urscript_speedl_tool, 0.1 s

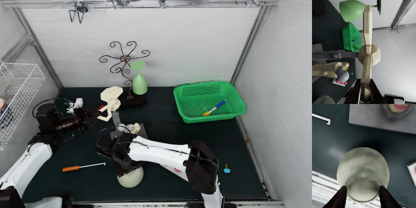R -117 758 291, -7 99 13, 88 0 47, 53. L -242 606 460, 85 14 51, 19 -98 -4, 15. Camera 878, 0 76 65, 100 0 0

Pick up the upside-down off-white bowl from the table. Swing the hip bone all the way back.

speedl(in_tool([0.000, 0.000, 0.000, 0.00, 0.00, 0.00]), a=5) # right
rq_move(223) # right
speedl(in_tool([0.043, 0.027, 0.008, 0.14, 0.08, -0.56]), a=5) # left
rq_move(230) # left
